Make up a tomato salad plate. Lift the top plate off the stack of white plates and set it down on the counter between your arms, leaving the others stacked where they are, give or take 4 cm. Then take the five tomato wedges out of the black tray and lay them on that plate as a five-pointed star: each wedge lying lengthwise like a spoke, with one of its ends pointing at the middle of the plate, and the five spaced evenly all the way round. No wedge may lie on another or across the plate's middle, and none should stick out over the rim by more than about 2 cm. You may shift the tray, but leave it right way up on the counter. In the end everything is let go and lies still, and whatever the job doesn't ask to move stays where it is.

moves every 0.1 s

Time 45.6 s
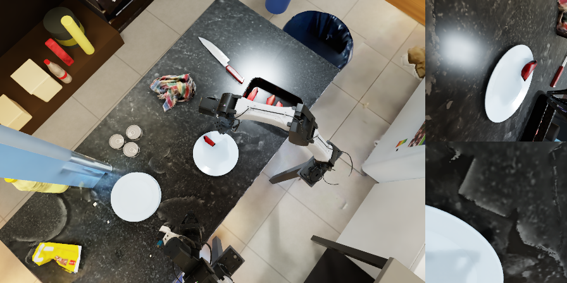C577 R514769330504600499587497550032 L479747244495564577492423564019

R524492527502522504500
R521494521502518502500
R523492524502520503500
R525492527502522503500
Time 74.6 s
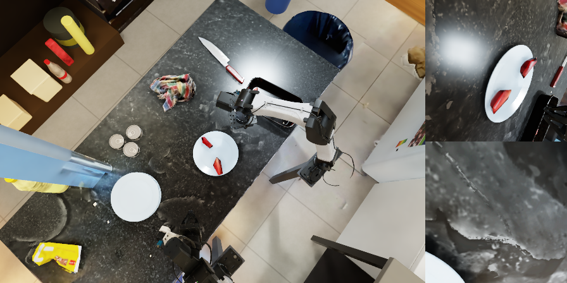C577 R530770333505600498599495515032 L479747244495564577492423564019

R529491519503518504500
R530491520503519504500
R528492517503516504500
R531492518503518504500
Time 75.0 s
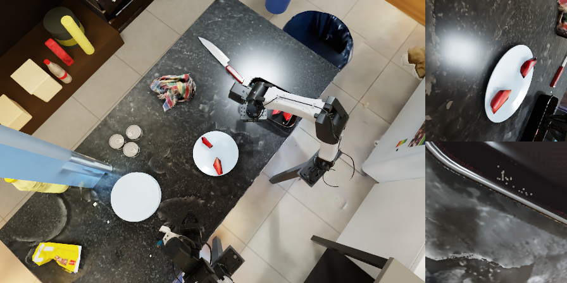C577 R540769339505600498600495497032 L479747244495564577492423564019

R532492519503518504500
R529493516503516503500
R531493518503517503500
R533494518504518503500
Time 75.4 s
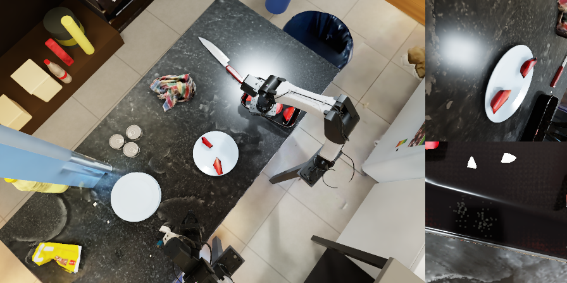C577 R550769344504600497598496479032 L479747244495564577492423564019

R531494515503516502500
R530494516503516502500
R526494514504514502500
R525496511503513502500
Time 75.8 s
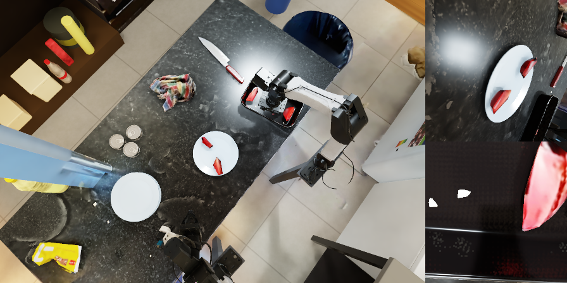C577 R559769349503600497593496463032 L479747244495564577492423564019

R523495510503511502500
R516494508503508502500
R513495506503506502500
R511495505503505501500
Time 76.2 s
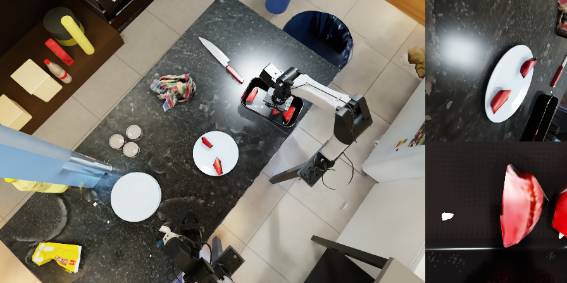C577 R564769351503600497589496455032 L479747244495564577492423564019

R512495505503505501500
R512495505503505501500
R512495504503505501500
R512495504503505501500
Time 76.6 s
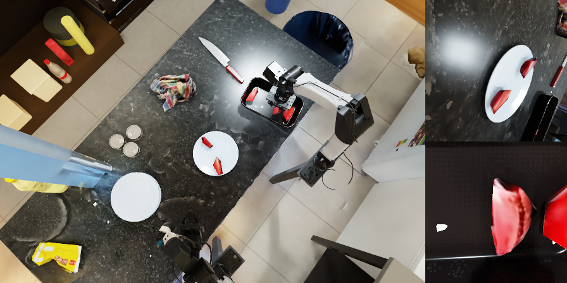C577 R567769353503600497587496451032 L479747244495564577492423564019

R511495504503505501500
R509495502503504501500
R506495501503502501500
R505495500503501501500
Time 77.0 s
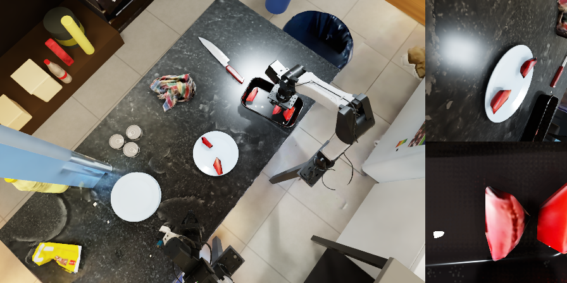C577 R568769353503600497586496449032 L479747244495564577492423564019

R504495500503501501500
R504496500503501501500
R504496500503501501500
R503496501503501501500
R502497502
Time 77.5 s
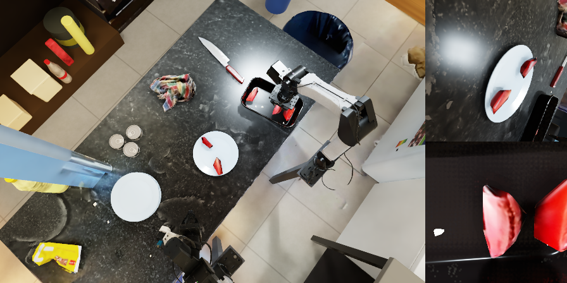C577 R569767353501600499585498448032 L479747244495564577492423564019

R502500502
R502501501
hold
hold
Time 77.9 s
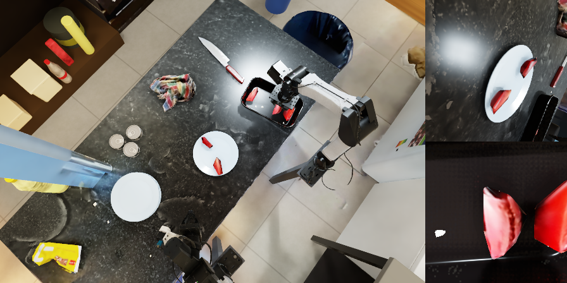C577 R569767353501600499585499448032 L479747244495564577492423564019

hold
R501504502500504500517
R502508503500508500517
R502515504500513500509
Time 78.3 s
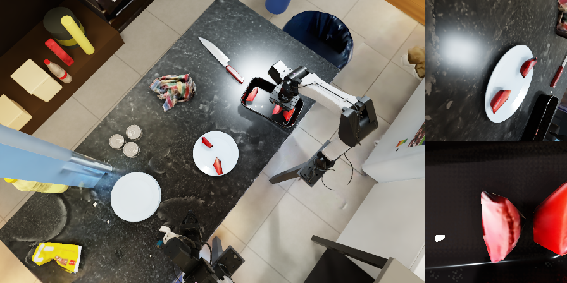C577 R570768354501600500583499444048 L479747244495564577492423564019

R502520505500517500500
R501525505500515500500
R500528505499512499500
R499524504499508499500
